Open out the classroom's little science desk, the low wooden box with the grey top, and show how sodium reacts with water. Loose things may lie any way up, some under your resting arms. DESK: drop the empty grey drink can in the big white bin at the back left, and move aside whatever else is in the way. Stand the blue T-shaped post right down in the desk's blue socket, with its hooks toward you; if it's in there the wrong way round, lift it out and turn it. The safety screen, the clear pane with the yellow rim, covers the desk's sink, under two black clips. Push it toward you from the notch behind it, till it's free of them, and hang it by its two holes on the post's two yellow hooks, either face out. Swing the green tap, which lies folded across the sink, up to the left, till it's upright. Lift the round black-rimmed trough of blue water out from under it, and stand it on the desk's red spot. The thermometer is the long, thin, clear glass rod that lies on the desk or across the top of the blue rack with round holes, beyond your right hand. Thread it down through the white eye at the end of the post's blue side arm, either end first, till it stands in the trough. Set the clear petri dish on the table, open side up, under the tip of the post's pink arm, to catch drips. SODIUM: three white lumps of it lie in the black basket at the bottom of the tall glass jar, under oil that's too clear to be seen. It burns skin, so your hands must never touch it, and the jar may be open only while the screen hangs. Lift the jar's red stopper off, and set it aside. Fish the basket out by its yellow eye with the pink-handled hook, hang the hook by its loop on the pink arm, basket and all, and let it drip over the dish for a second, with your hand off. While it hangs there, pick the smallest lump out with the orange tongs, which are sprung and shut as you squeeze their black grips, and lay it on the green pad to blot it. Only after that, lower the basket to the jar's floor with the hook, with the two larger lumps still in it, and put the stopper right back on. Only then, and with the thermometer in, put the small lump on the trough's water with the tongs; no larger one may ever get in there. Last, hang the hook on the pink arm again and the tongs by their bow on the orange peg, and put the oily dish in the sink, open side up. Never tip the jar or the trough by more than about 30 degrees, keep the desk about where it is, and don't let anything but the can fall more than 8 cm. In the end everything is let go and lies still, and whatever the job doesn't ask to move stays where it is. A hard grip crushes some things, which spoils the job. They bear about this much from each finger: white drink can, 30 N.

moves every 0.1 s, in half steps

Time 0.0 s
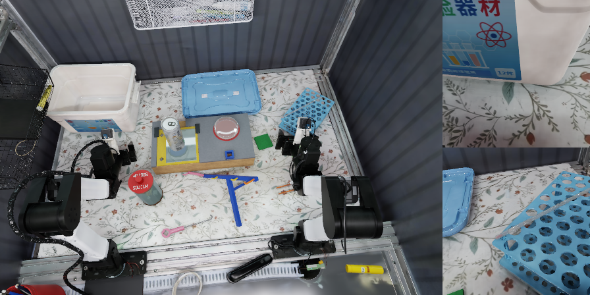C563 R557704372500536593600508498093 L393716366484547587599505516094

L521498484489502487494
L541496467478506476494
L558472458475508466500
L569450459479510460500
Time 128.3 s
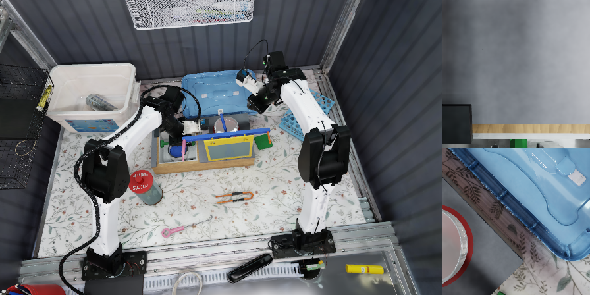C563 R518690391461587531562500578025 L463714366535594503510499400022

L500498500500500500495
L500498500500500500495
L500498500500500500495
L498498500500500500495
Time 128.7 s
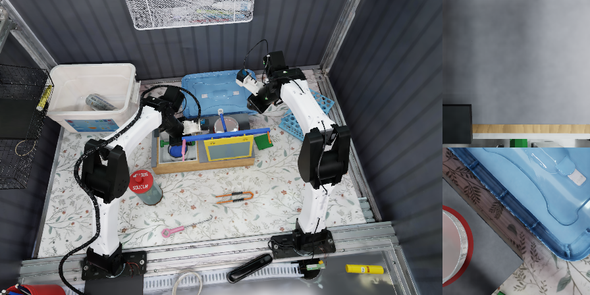C563 R518690391461587531562500578025 L463714366535594503510499400015

L498498500500500500495
L500498500500500500495
L500498500500500500495
L500500500500500500495
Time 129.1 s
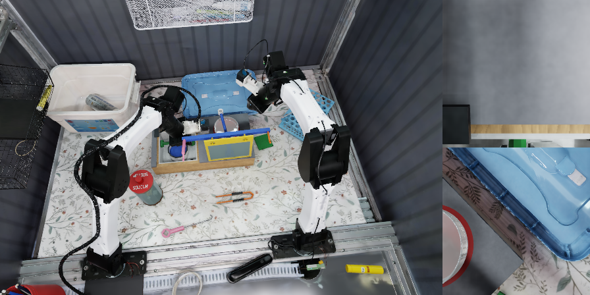C563 R518690391461587531562500578025 L463714366535594503510499400012

L500498500500500500495
L500498500500500500508
hold
hold
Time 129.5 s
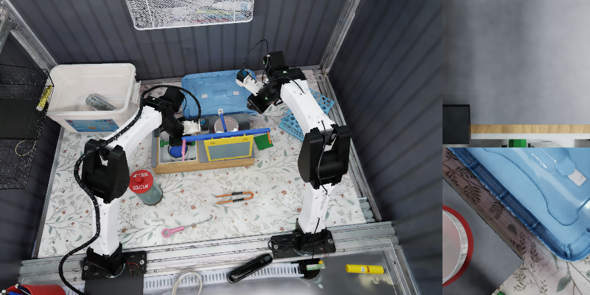C563 R518690391461587531562500578025 L463714366535594503510499400012

hold
L502476496501502488500
L505452492500504478500
L501430492501504468500
L497410488501506462500
L487396487505506458500
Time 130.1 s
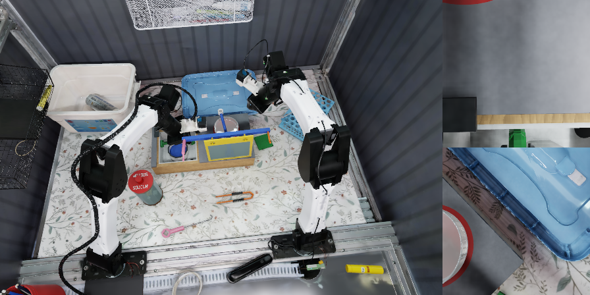C563 R518690391461587531562500578025 L463711366544590501509497400012

L477388486509504459500
L465388485509504461500
L455396484509504463500
L445410484509504465500
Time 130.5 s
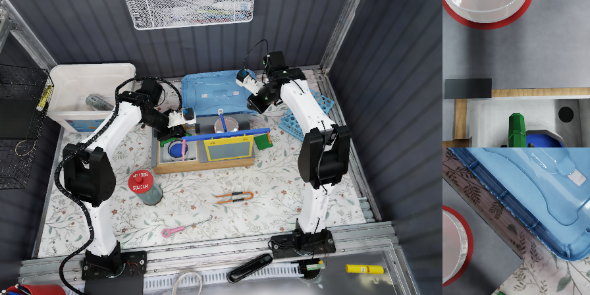C563 R518690391461587531562500578025 L459699366560580502508497400012

L439420483509504467500
L435432485508502471500
L433442485508502475500
L435456485508500479500
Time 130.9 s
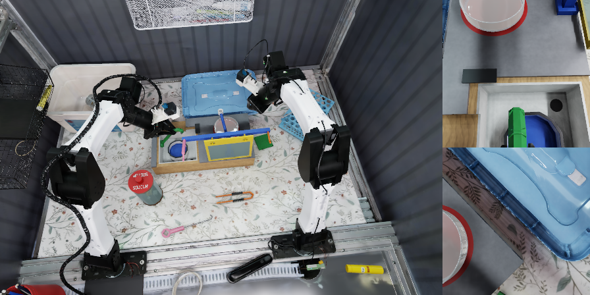C563 R518690391461587531562500578025 L452692365571571503507497400012

L437466487509500483500
L439474487509500487500
L441478487507500489500
L453484488507500493500
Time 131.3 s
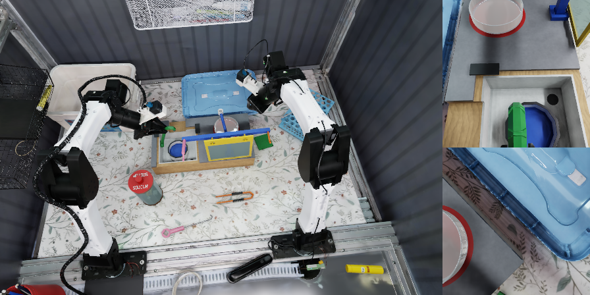C563 R518690391461587531562500578025 L444688364578562504507498400012

L457490488506498495500
L461492491506498495500
L463494491504498496500
L461496491
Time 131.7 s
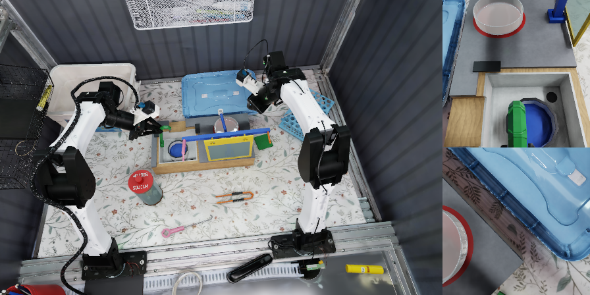C563 R518690391461587531562500578025 L441687364581558505507499400012

L460498493
L462502495504498500500
L462502495502496500500
L468504495
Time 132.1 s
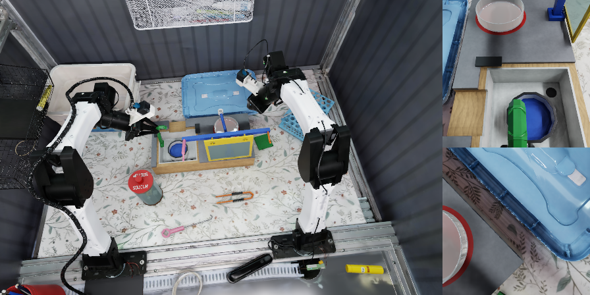C563 R518690391461587531562500578025 L438687364582557506508499400012

L472504496
L478506496
L480506496
L482506499
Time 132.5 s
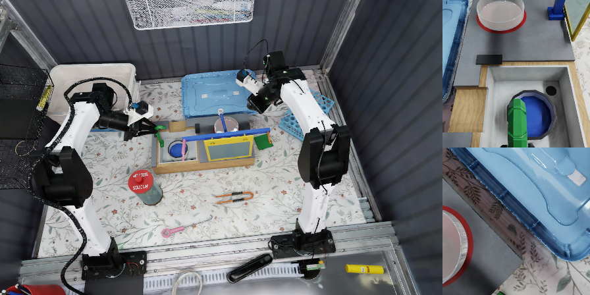C563 R518690391461587531562500578025 L437687363582557507508499400012

L482506497
L484506497
L486506499
L488506499502500506500
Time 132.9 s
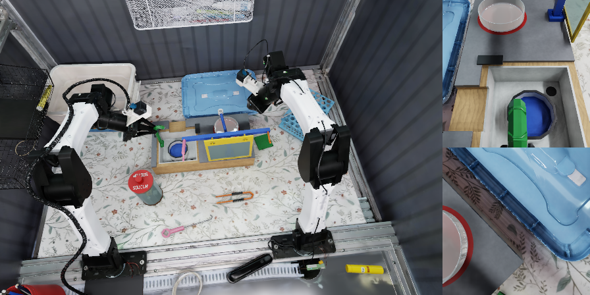C563 R518690391461587531562500578025 L437687363583555507509499400012

L488504499502500506519
L488504497502500506519
L498496498500500500511
L520486496500504494500
